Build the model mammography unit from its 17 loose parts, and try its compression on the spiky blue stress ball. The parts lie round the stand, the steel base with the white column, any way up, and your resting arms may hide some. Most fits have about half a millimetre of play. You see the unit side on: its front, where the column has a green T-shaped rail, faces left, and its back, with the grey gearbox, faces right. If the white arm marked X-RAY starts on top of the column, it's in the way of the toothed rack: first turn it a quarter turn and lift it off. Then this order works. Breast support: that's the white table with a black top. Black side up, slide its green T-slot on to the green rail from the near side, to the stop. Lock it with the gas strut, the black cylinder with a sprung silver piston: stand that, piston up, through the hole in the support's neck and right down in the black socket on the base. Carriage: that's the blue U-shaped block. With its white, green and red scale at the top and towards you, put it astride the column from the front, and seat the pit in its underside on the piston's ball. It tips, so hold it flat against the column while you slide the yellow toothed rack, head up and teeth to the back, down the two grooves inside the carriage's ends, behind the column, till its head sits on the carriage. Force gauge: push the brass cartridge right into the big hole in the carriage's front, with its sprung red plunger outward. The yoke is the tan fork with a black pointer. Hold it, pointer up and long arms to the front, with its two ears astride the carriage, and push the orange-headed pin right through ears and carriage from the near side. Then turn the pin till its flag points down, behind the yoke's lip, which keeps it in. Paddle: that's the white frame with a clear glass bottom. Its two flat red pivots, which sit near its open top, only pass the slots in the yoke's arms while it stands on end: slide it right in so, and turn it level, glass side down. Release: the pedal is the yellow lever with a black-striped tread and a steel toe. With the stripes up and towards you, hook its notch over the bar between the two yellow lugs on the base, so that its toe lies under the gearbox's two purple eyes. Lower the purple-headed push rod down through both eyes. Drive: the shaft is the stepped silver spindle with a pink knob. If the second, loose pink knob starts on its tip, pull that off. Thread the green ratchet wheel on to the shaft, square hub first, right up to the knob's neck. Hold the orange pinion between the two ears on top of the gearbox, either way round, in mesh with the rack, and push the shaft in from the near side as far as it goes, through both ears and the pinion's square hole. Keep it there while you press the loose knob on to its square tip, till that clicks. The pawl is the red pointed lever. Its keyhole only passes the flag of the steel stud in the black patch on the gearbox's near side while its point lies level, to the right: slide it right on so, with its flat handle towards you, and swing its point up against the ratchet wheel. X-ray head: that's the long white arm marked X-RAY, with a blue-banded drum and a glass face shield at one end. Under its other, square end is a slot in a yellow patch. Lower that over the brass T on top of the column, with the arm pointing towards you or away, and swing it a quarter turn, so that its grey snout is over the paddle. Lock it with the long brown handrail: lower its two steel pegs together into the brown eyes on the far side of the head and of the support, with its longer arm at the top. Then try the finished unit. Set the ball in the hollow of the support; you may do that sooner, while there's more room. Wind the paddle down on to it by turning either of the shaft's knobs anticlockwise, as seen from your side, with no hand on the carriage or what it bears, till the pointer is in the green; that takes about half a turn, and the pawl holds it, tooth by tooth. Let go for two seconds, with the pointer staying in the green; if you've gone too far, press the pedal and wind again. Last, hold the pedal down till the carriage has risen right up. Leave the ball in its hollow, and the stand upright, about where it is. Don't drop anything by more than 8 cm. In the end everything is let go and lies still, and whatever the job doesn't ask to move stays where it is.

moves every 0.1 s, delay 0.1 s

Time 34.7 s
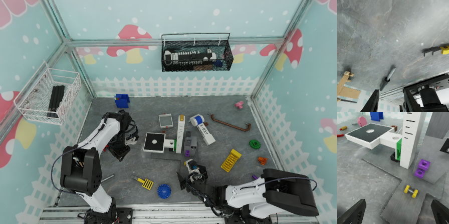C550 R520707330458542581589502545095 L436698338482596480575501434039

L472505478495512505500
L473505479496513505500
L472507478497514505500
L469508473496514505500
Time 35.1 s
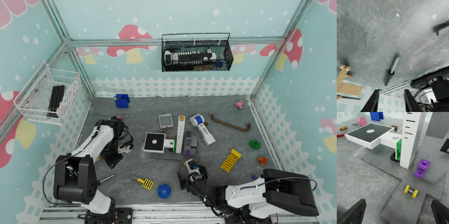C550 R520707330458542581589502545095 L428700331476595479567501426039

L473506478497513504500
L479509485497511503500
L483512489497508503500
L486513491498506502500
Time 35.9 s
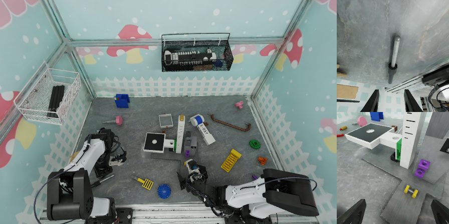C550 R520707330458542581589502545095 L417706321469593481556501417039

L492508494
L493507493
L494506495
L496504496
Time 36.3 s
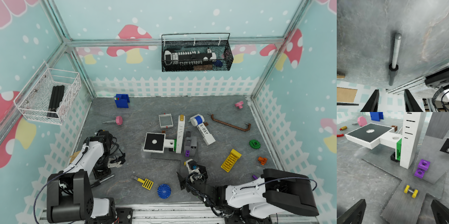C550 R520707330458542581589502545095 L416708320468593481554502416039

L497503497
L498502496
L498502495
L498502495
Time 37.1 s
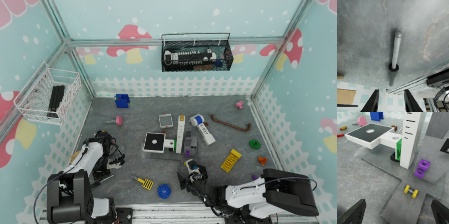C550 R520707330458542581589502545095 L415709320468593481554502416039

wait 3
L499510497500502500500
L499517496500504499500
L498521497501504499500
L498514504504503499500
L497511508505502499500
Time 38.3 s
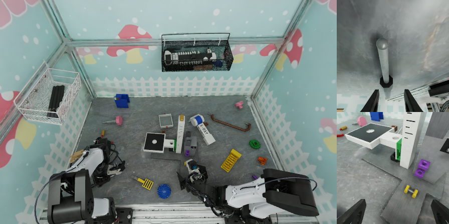C550 R520707330458542581589502545095 L414717316468593481551500414039

L496508505
L497509504
L497509503
L497507504
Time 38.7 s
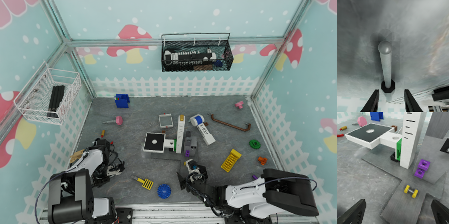C550 R520707330458542581589502545095 L413719316468593482550501413039

L498504505
L499503505
L499502504
L499502503
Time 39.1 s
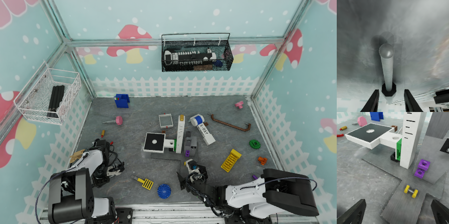C550 R520707330458542581589502545095 L413719316468593483550501413039

L499502503
L499502503
L500501502
hold
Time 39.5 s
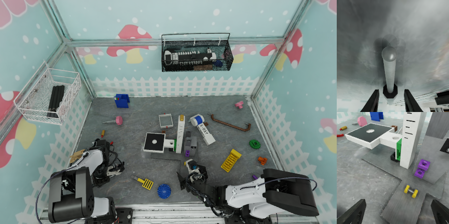C550 R520707330458542581589502545095 L412720317468593483550501413039

hold
hold
L500500501500500500460
L500500500500500500460
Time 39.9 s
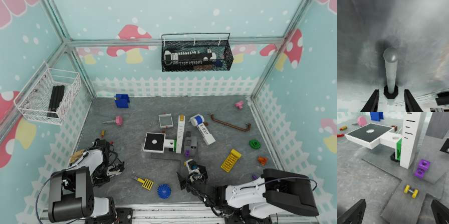C550 R520707330458542581589502545095 L412720317468593483550501413029

L500500500500500500482
L500500500500500500482
L500500500500500500482
L500492500
L500485499
L500477499
L500472501
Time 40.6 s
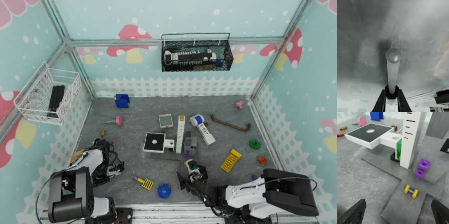C550 R520707330458542581589502545095 L412719317468593483550501413019

L500478500
L501487497
L501493495
L501495497
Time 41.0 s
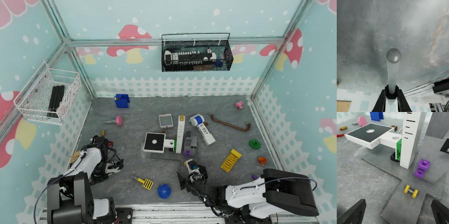C550 R520707330458542581589502545095 L412714317468593484550502413019

L500495499
L500495500
L500495501
L500496502
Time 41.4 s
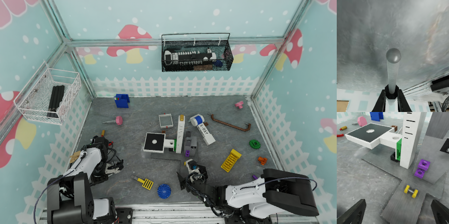C550 R520707330458542581589502545095 L412713317468593482550501413019

L500498501
hold
hold
hold
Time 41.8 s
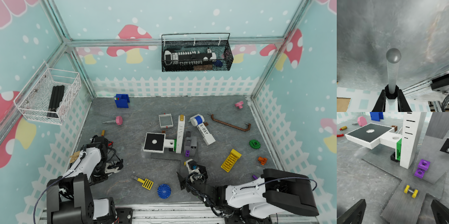C550 R520707330458542581589502545095 L412713317468593483550501413019

L517490508505499493490
L534480516509500487490
L548469522512498481490
L556467521512497477490
L559469516510495474490
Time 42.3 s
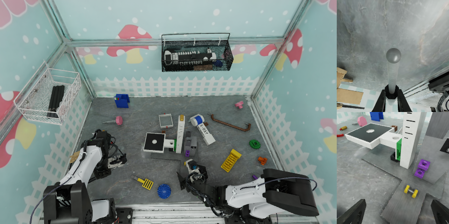C550 R520707330458542581589502545095 L420705323476597494548506412019

L562470515509495473490
L558475515508495475490
L553478517509494477490
L546483517508494479490
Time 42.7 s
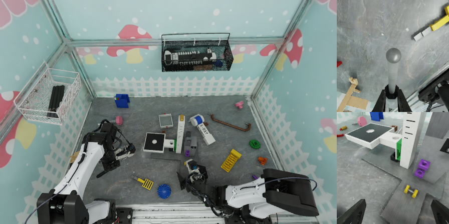C550 R520707330458542581589502545095 L436695330497600505550506413019

L545483519509494480490
L547482524511495479490
L544483525511496480490
L545482527513496479490
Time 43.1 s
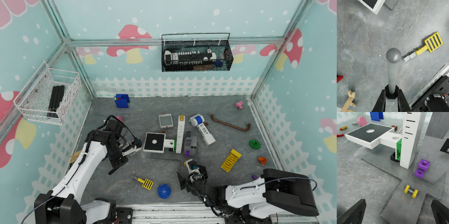C550 R520707330458542581589502545095 L448691333512599512553503415019

L547480528514496479490
L543480526513497480490
L545478527514497479490
L546476528515496477490
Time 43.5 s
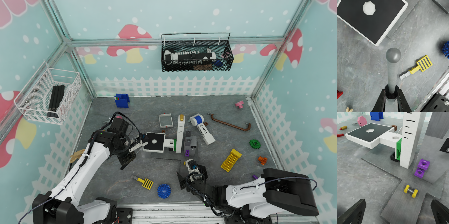C550 R520707330458542581589502545095 L459687337526594521555503417019

L542477526514497479490
L544477525514497478490
L546478525514497478490
L540482522512498480490
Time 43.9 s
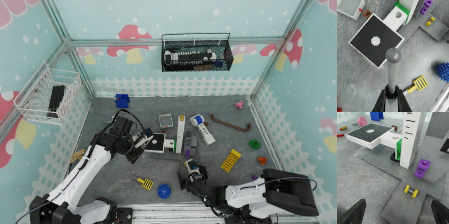C550 R520707330458542581589502545095 L469682343539586532558504419019

L541481525514497479490
L543480528515497478490
L538481526514497480490
L542479529516498479490
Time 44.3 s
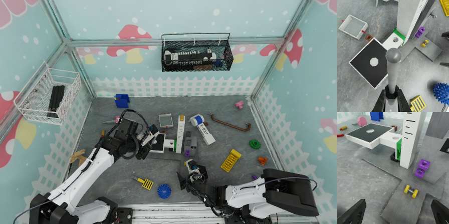C550 R520707330458542581589502545095 L479680347549577541561503421019

L544478532517497477490
L540481529515498480490
L538482529514498480490
L535481529515497481490
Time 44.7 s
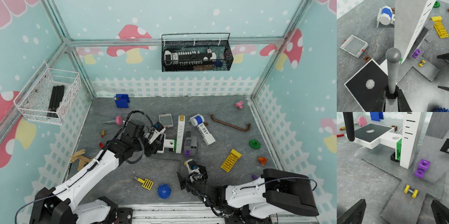C550 R520707330458542581589502545095 L489678352559565549563502422019

L534482527515497481490
L529482523513498483490
L524485521512498485490
L520487518511498487490
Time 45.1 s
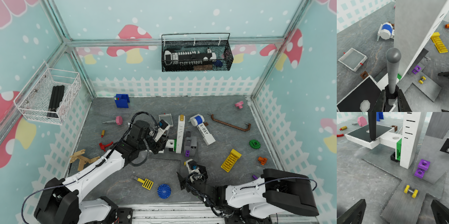C550 R520707330458542581589502545095 L497677357564554554565500424019

L517492514510499489490
L515493512509499490490
L514493511509500490490
L514493510509500490490
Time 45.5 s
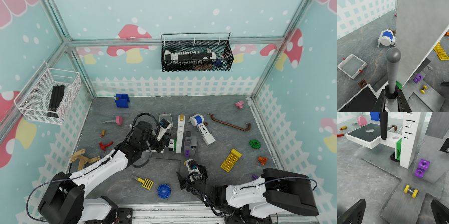C550 R520707330458542581589502545095 L500678360566548558566500425019

L514495509508500491490
L511496507507500492490
L509496506505500494490
L506496504504500495490
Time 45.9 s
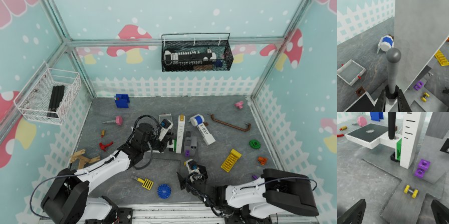C550 R520707330458542581589502545095 L502678361569542559566500424019

L505496503504500495490
L505496503504500496490
L505496503504501496490
L505496503503501496490
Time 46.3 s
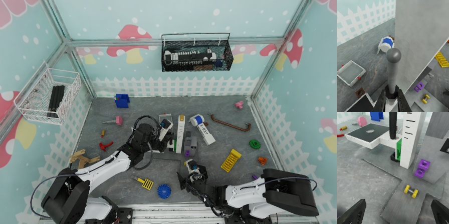C550 R520707330458542581589502545095 L503678362569541560566500425019

L504496502503500497490
L502496502502500498490
L502495501
L501495501
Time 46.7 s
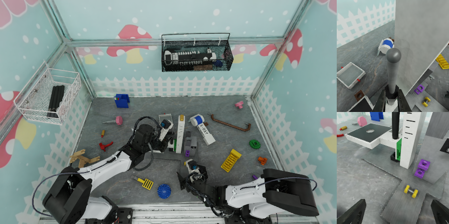C550 R520707330458542581589502545095 L503678362569538561566500425019

L501496501
L501496501
L500497501
L500497500
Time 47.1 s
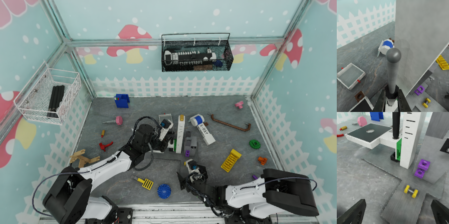C550 R520707330458542581589502545095 L504677362570538561566500425019

L500497500
L500497500
L500498500
L500498500
L501498500
L501498500
L500498500
L500498500
L501498500
L499498501
L497498503500502499490
L497498502
L498498501
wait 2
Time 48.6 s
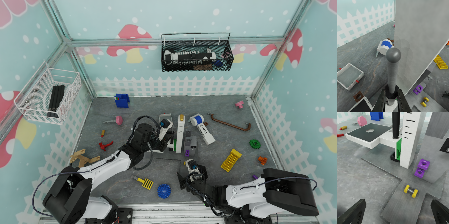C550 R520707330458542581589502545095 L504677362571537559564498424019

L499499502
L499499502
L499499502
L499499502
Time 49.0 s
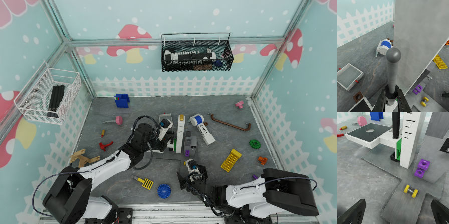C550 R520707330458542581589502545095 L503677362572537559564498423019

hold
hold
hold
L500501500501499501490
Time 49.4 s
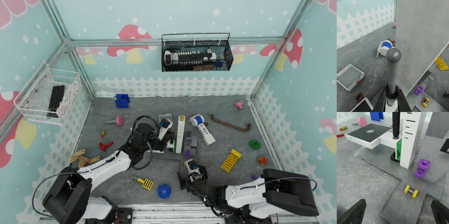C550 R520707330458542581589502545095 L503677363572537559564499423019

hold
hold
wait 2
L500502500
L500503499500500500490
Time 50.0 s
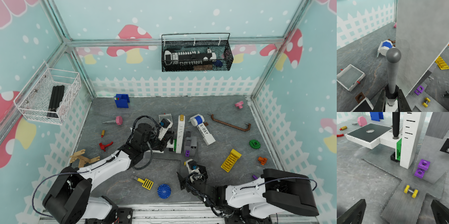C550 R520707330458542581589502545095 L503677363571537560565499424019

L500504499
L501506499
L500509499
L500513498
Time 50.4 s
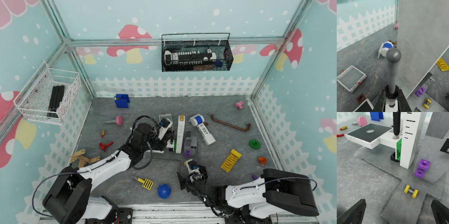C550 R520707330458542581589502545095 L503676363571536561565500424019

L500516498
L500519497
L499517497497500501490
L499513497
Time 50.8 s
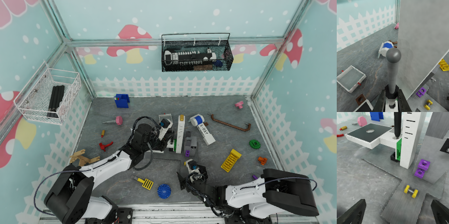C550 R520707330458542581589502545095 L503677364571535561565500424019

L499511497
L499512497
L499512496
L499512496497500501490
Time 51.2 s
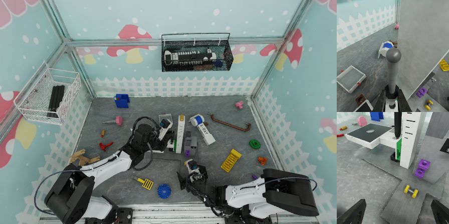C550 R520707330458542581589502545095 L503677364571535561565500424019

L499511497497500501490
L499511497497500501490
L499511497496500502490
L499510497496500502490
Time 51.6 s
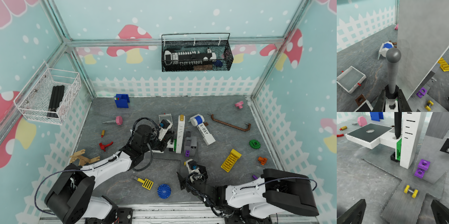C550 R520707330458542581589502545095 L503678364572534561565501424019

L499510497496500502490
L499510497496500502490
L499510497496500502490
L499510497496500502490
L499510497497500502490
L499510497497500502490
L499509497497500502490
L499509497497500502490
L499509497497500502490
L499509497497500502490
L499509497497500502490
L499509498497500502490
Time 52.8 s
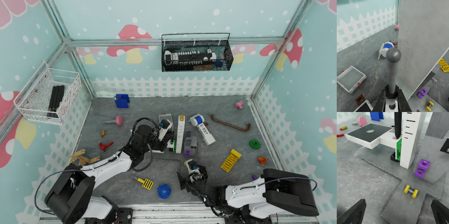C550 R520707330458542581589502545095 L503678364571534562565500424019

L499499497497501502490
L499489497497501502490
L499488498497501501490
L499489498
L501481500503501498490
L501481500503501497490
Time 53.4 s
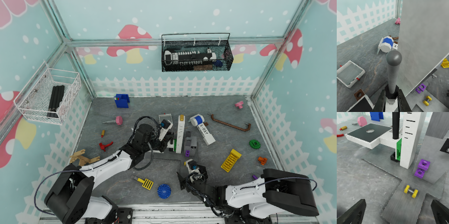C550 R520707330458542581589502545095 L503680363570540560566498425019

L501481500503501497490
L501481500503501497490
L501482500504501497490
L502482500504501497490
